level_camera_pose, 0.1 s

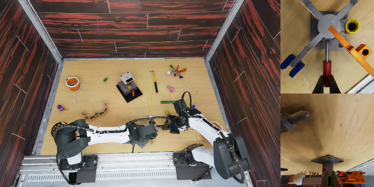R 153 889 281, -52 86 -1, 2 0 -100, 6. L 23 894 225, 19 96 21, 72 1 -70, 12. Camera 936, 1 86 50, 100 -1 0
R538722320448586499502500400006 L506724306519596521572501430012

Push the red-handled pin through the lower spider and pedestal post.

R538722320449586499502500400000 L507724307520596520571500430000
